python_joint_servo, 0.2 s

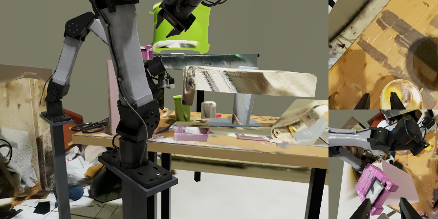R joints 4 76 90 -84 -59 -21, 224 -146 337, 10 88 -47, 64 -42 -65, 39. L joints -38 111 71 -21 -19 -18, 392 79 39, 56 -1 -83, -22 -97 -13, 27. Camera -265 -733 238, 63 75 -20, 77 -64 1
right.servo_j([0.068, 1.325, 1.566, -1.468, -1.037, -0.371])
right.gripper.move(0.039)
left.servo_j([-0.663, 1.943, 1.232, -0.360, -0.328, -0.317])
left.gripper.move(0.027)

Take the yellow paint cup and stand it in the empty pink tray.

right.gripper.move(0.062)
left.gripper.move(0.023)
